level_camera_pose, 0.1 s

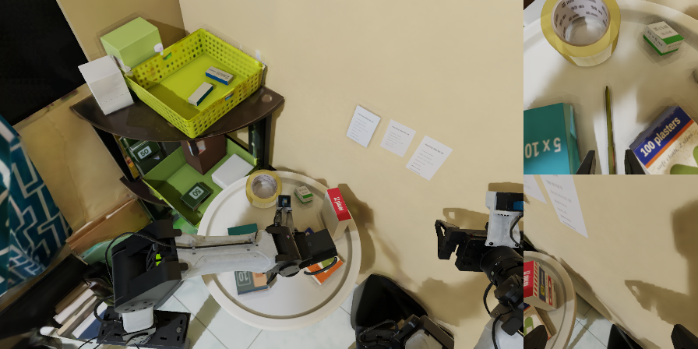R 397 566 244, 4 55 83, 100 0 -5, 95. L 59 777 314, -2 77 64, 100 3 -1, 24. Camera 960, 1 84 53, 100 -1 0
R599642311504555583600500495095 L515694328498577564600503499024

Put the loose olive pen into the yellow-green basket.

L515704325490576565599508506023
